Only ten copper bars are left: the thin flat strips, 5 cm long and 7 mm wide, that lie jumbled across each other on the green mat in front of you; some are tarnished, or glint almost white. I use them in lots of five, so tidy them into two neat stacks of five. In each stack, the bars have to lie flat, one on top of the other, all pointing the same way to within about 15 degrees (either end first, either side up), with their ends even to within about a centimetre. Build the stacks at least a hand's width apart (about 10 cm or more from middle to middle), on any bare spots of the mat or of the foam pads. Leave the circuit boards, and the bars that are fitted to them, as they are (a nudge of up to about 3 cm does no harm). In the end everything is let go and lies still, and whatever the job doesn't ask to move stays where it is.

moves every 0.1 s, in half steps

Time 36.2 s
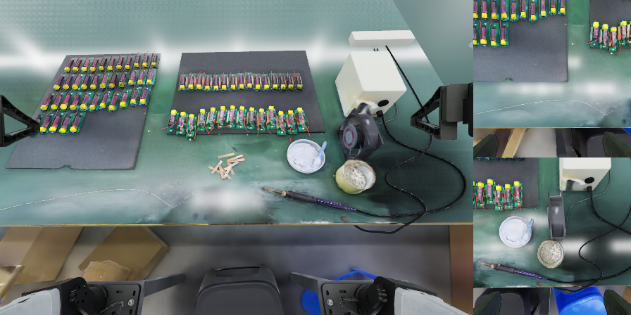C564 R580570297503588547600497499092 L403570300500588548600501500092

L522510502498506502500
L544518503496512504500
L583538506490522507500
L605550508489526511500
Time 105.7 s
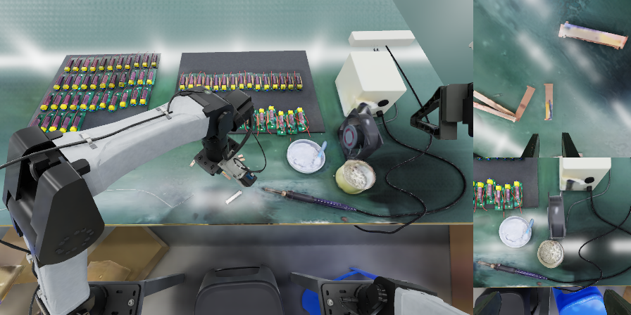C564 R580570297503588547600497499092 L485636308500600499434499425022

L512494499
L510494499
L508494501
L508496501
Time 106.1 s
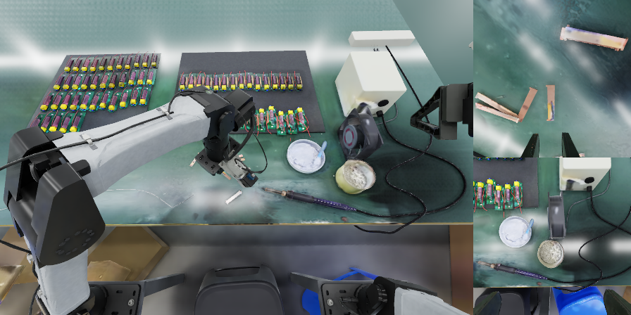C564 R580570297503588547600497499092 L486635308500600500433500426022

L506498500
L504500498
hold
hold
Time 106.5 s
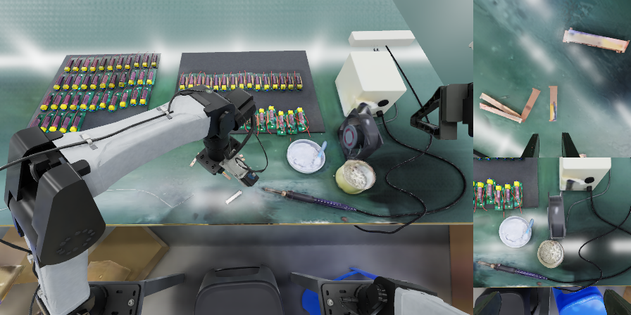C564 R580570297503588547600497499092 L487635308501600500433501426022

hold
hold
L500518500
L500534500
L498546498500502502500
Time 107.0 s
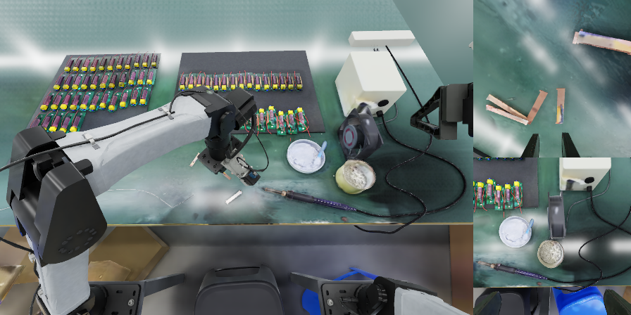C564 R580570297503588547600497499092 L488636310503600501433503426022

L489552489496502504500
L485546485494502506500
L485536487494502506500
L487526489496500504500
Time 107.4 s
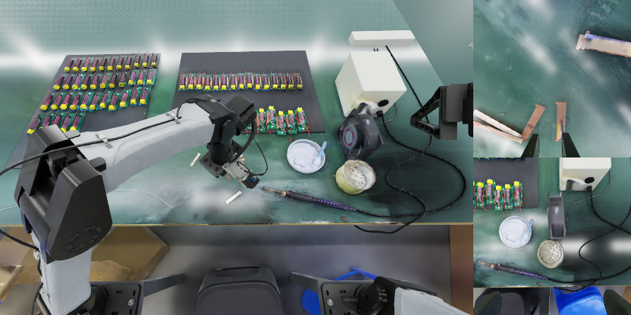C564 R580570297503588547600497499092 L488641309503600501433502426022

L489522491
L487518489
L487516489
L487516489
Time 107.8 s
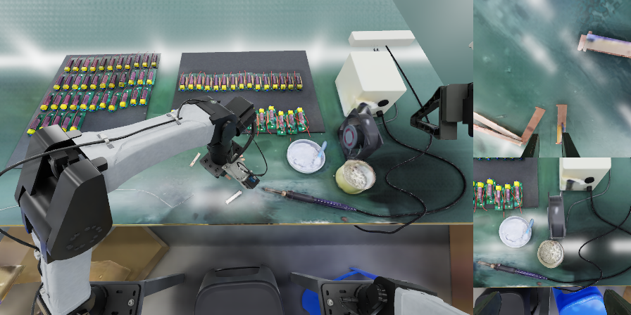C564 R580570297503588547600497499092 L488642309503600501433502426022

L487516489
L491510493
L494504496
hold
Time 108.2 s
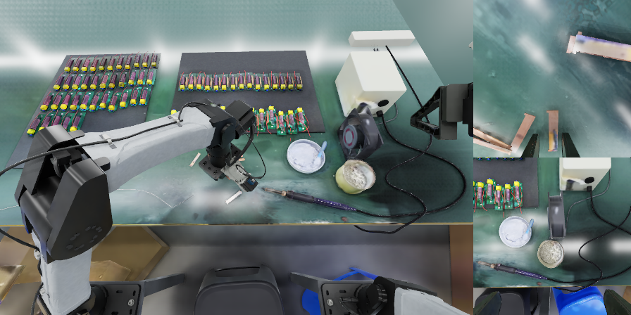C564 R580570297503588547600497499092 L487644308501600499433500426022

hold
L498504500
L498506500
L498506500500500500478
L498506500500500502478
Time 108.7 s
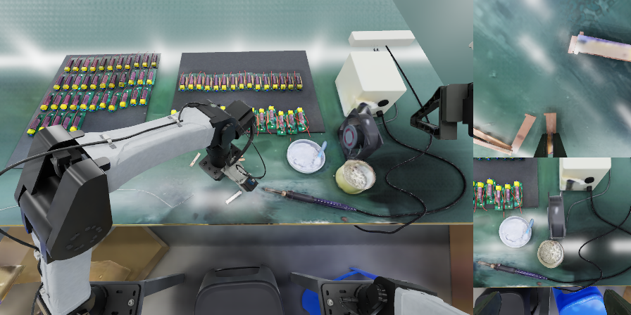C564 R580570297503588547600497499092 L487644308502600500433501426006

L496506498500500502494
L496506498500500502495
L496506498500500502495
L496506498
L496506498
L496506498
L502462504508500495495
L509418511515500487495
L493410509508484495495
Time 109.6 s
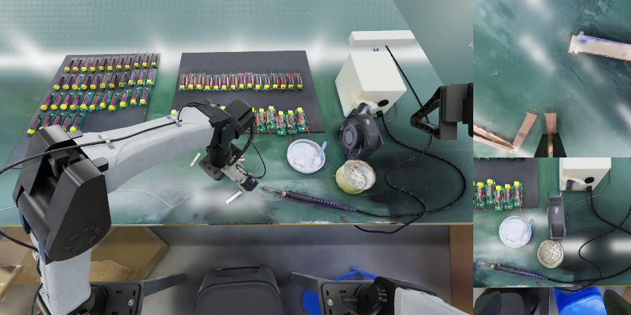C564 R580570297503588547600497499092 L487642308502600500433501426006

L478404506498466502495
L472420522500432500495
L473436540510404495495
L461454543510384495495
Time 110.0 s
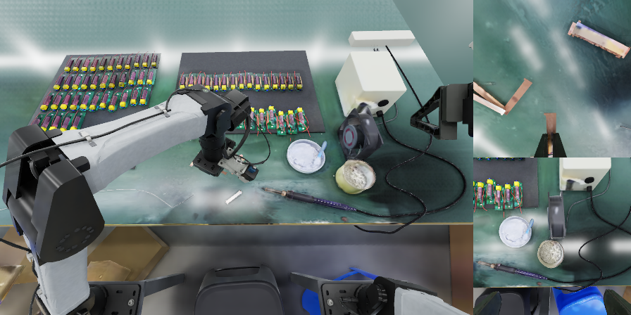C564 R580570297503588547600497499092 L482636308499600496457496410006

L457456539510376495495
L455456536510372495495
L454456532510372495495
L450458528510370495495
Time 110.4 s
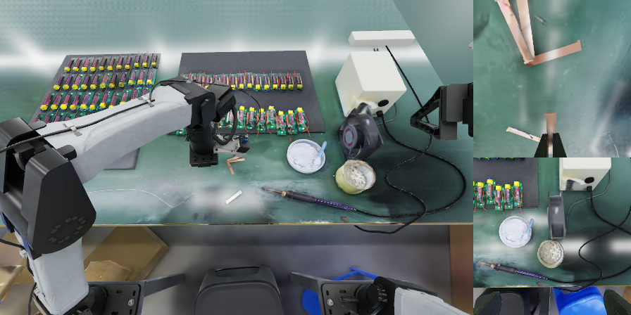C564 R580570297503588547600497499092 L474635313498600497523497403006

L450460526510370495495
L452466528510370497495
L454470530510370497495
L462484527510394497495
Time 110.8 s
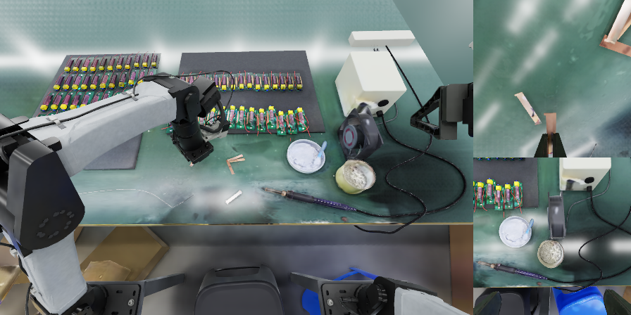C564 R580570297503588547600497499092 L467636316498600497569499428006

L470496522510418495495
L477496518510448495495
L481494513508468497495
L487482513508482497495
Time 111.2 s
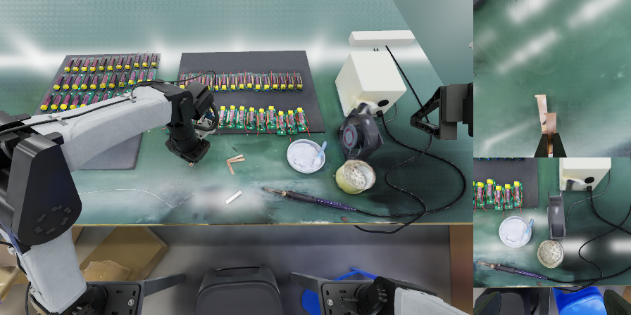C564 R580570297503588547600497499092 L464640317498600498585500447006

L491476513508488497495
L491474513508492497495
L491474513508494497495
L491474513508494497495
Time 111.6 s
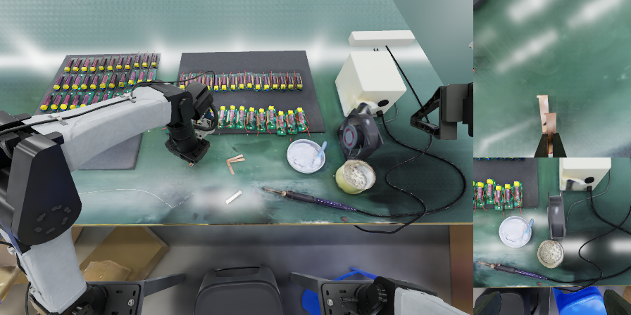C564 R580570297503588547600497499092 L464640317498600498586500449006

L493472513508494497495
L495474510508494497495
L497476508508496497495
L498486506
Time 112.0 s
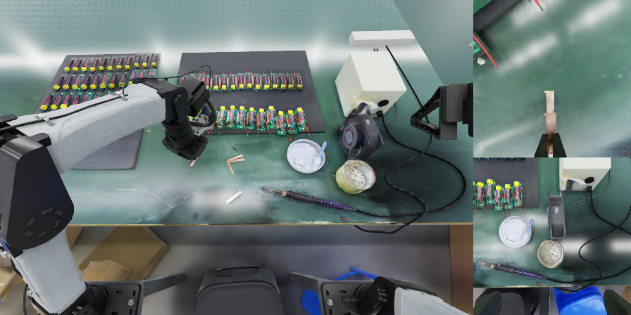C564 R580570297503588547600497499092 L463637318500600501587501451006

L498496502
hold
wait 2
L500514500
L500526500
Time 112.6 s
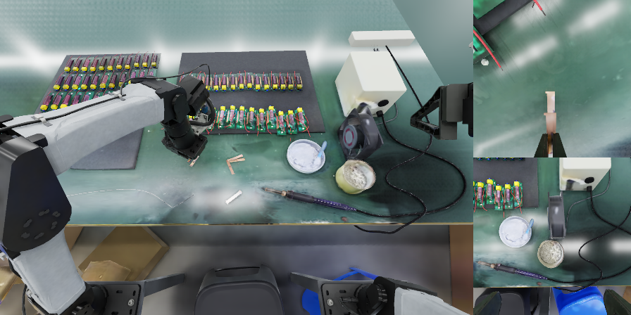C564 R580570297503588547600497499092 L463638319501600502587501451006

L498532498
L498534496
L498530496
L498526496
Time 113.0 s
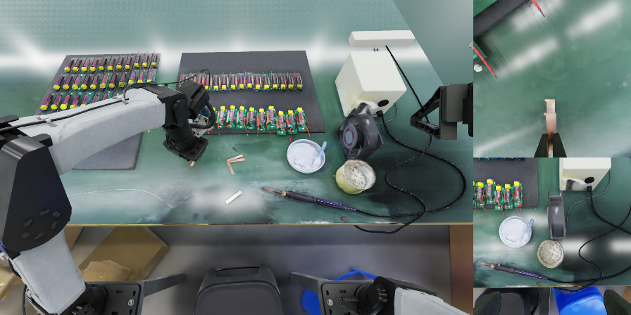C564 R580570297503588547600497499092 L464640319501600503587501451006

L498524496494500502495
L498522496494500502495
L498522496494500502495
L498522496494500502495
L498522496494502502495
L498522496494502502495
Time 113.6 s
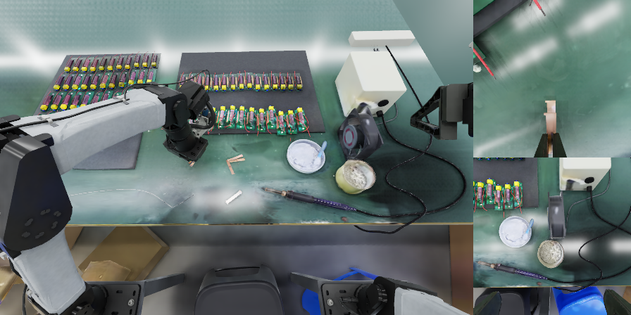C564 R580570297503588547600497499092 L463641319501600503587501451006

L498518496
L500510498
hold
hold
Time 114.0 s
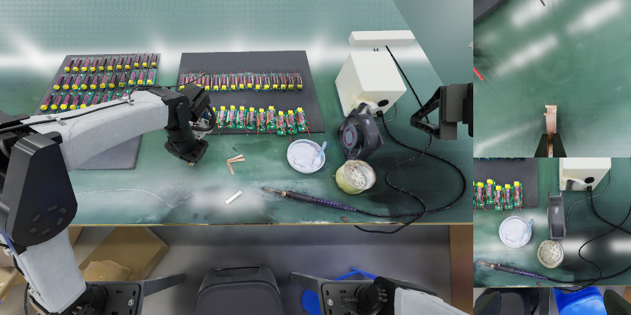C564 R580570297503588547600497499092 L463643318500600501587501452006

hold
L500500500500500500514
L500500500500500500513
L500500500500500500509
hold
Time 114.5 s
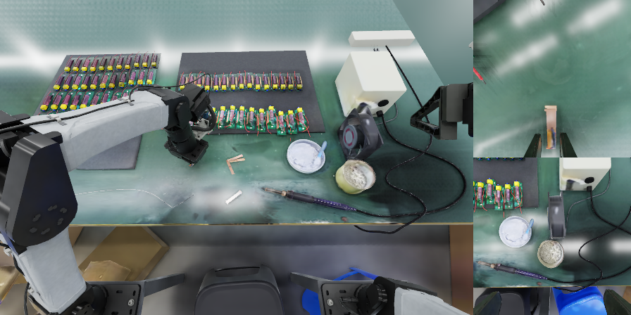C564 R580570297503588547600497499092 L463643318500600501587501451018

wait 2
L502472506508500497500
L507442512516500493500
L524432504508514497495
L542424495500526500495
L579428506504550498500
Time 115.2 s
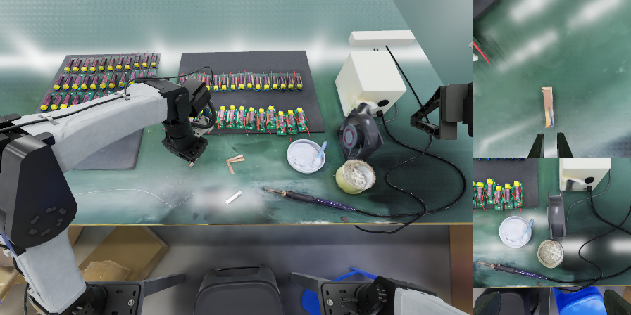C564 R580570297503588547600497499092 L465636318499600499584500446013

L615452509508572495500
L626486501504584498500
L624504495502588500500
L596510499502570500500
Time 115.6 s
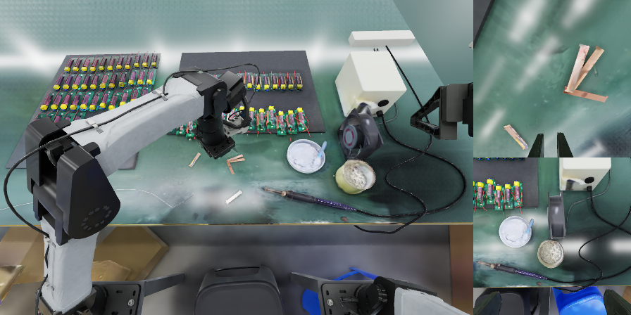C564 R580570297503588547600497499092 L484635318500600500557500418013

L570510501504554498500
L538502503504532498500
L520494502504518498500
L514488503504510498500
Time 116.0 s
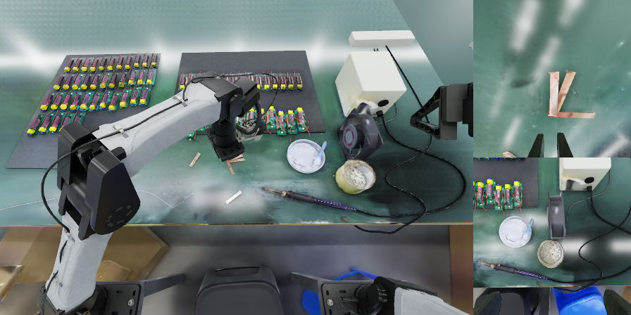C564 R580570297503588547600497499092 L489637318500600500542500409013

L514486501504506498500
L514486501504504498500
L514488501
L512490499
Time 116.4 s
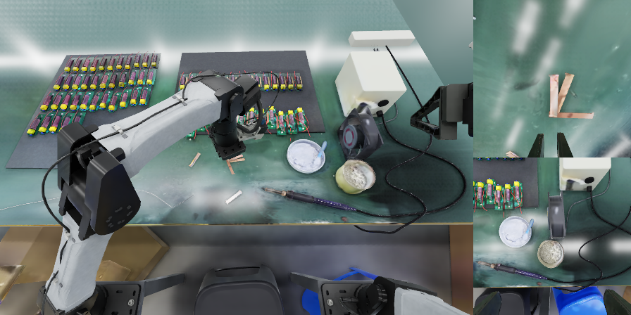C564 R580570297503588547600497499092 L491636319501600501541501409013

L506496498
hold
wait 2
L500514502
L502528504
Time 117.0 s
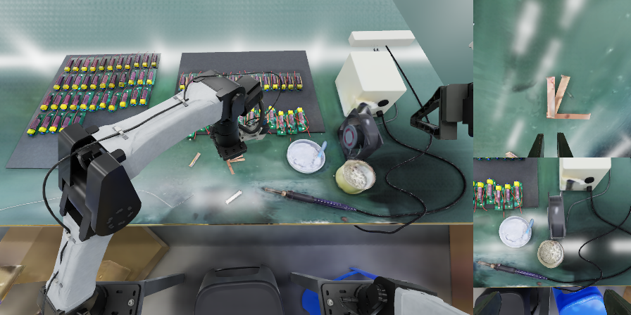C564 R580570297503588547600497499092 L492636319502600502540501409013

L502538502
L498548498
L493548492494500504500
L491544491494502504500
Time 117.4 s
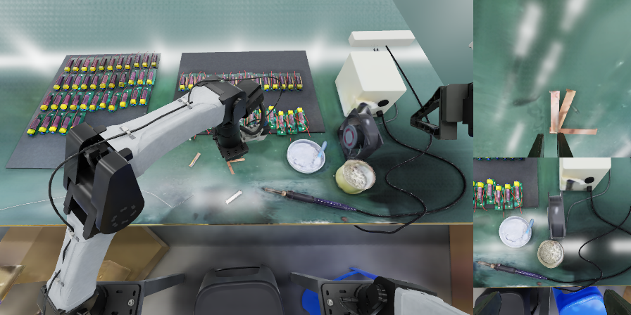C564 R580570297503588547600497499092 L493640320503600503540501408013

L491534491494500504500
L491528491496500504500
L491524491
L491522491
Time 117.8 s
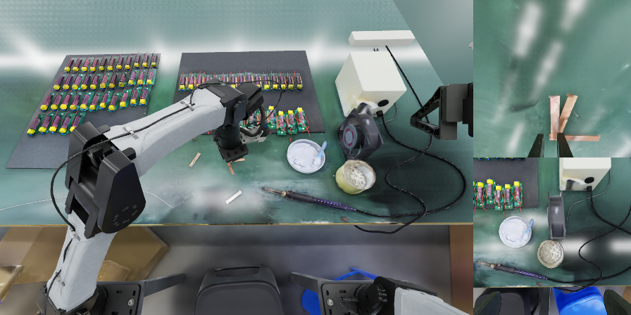C564 R580570297503588547600497499092 L493641320502600502540501408013

L491518491
L491518491
L493514492
L496508496
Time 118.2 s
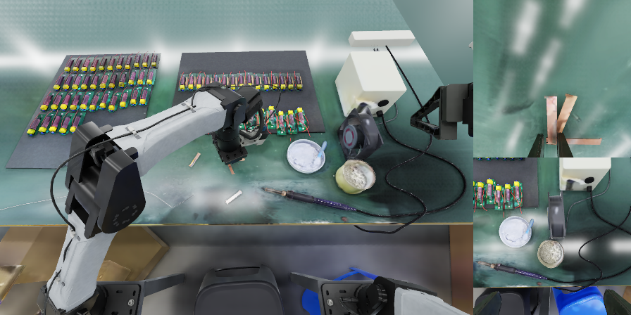C564 R580570297503588547600497499092 L492643319501600501540500408013

hold
hold
L498504500
L498506500
L498506500498500500486
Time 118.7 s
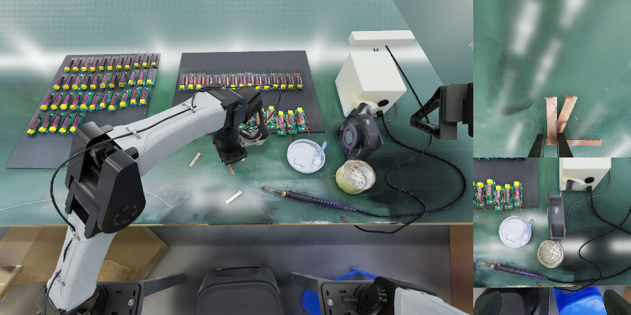C564 R580570297503588547600497499092 L492643319501600501540500408010

L498506500498500500486
L496506502500500500494
L496506502500500500494
L496506502500500500494
L496506502
L496506502
L501462508506500496494
L505420514513500489494
L480406505506486494494
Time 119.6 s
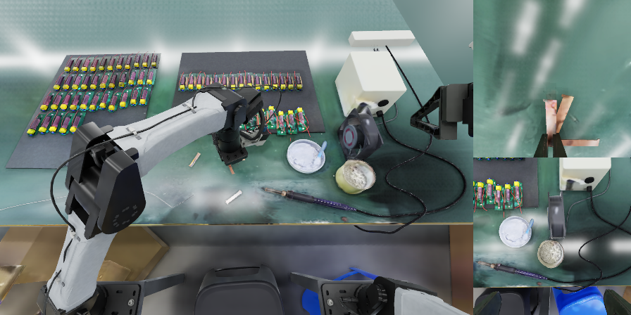C564 R580570297503588547600497499092 L491643318501600500540500408006

L454392499498474500494
L428396503504448498494
L411408519513426491494
L386428511513414491494
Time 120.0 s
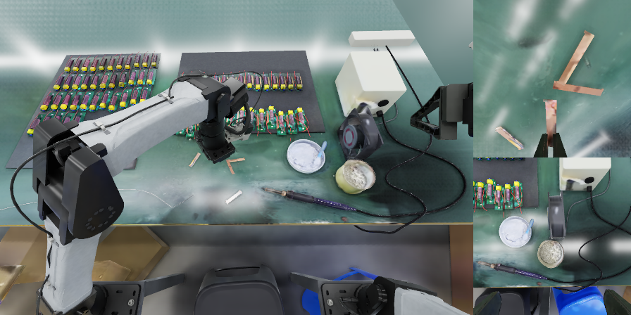C564 R580570297503588547600497499092 L479635316497600497559499419006

L380450503512408493494
L408476499510426495494
L436492499508442495494
L462500505508464495494
